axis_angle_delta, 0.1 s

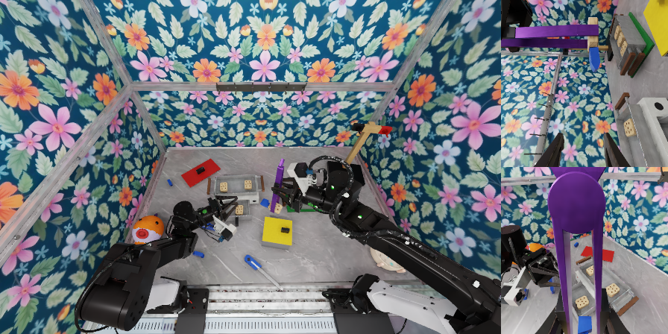R 278 -24 317, 49 85 -20, 87 -50 -1, 33. L 286 121 192, 47 -88 -2, -2 1 -100, 40. Camera -44 63 804, 63 0 -77, 0 -100 0

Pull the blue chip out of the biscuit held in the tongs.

right position: -0.4 -0.5 1.3; rotation: 0.55 -0.83 0.00 1.8; gripper: 2.7
left position: -0.8 -2.1 0.3; rotation: -0.19 -0.34 -0.92 4.8; gripper: 4.0
